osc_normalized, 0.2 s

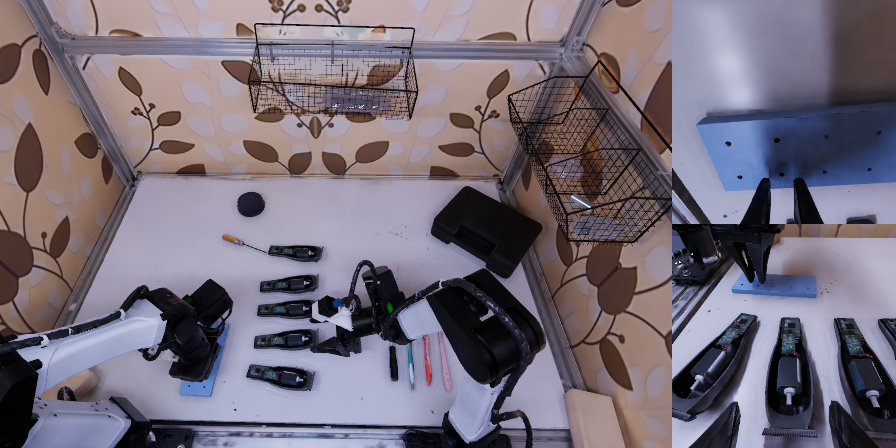R 217 -25 49, -7 91 -41, 100 7 -2, 59. L 147 202 31, -1 0 -100, 99 -15 -1, 13. Camera -146 -72 862, 64 1 -77, 1 -100 0

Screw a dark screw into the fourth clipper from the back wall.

[-0.006, 0.022, -0.030, -0.003, 0.004, -0.012, -0.29, 0.000, 0.000, -0.008, 0.000, 0.000, 0.000, 0.72]
